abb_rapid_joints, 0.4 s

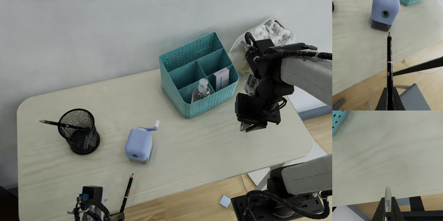R joints -1 77 46 -62 -10 20, 192 -286 74, -4 17 -99, -36 -92 -14, 9. L joints -107 68 18 -12 -44 -78, 47 65 59, 56 -54 -62, -42 -84 35, 7. Camera -119 1 739, 52 -13 -85, -23 -97 1
T_ROB_R: MoveAbsJ [-1.1,77.0,46.2,-61.6,-9.6,19.5], vmax, fine, tool0;
T_ROB_R: g_MoveTo 8.6;
T_ROB_L: MoveAbsJ [-107.3,67.6,18.4,-11.7,-44.2,-78.1], vmax, fine, tool0;
T_ROB_L: g_MoveTo 6.7;

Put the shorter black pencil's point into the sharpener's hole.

T_ROB_R: MoveAbsJ [-4.1,81.5,42.9,-60.9,-2.8,13.5], vmax, fine, tool0;
T_ROB_R: g_MoveTo 0.0;
T_ROB_L: MoveAbsJ [-107.3,67.8,18.7,-13.0,-44.3,-78.0], vmax, fine, tool0;
T_ROB_L: g_MoveTo 0.0;
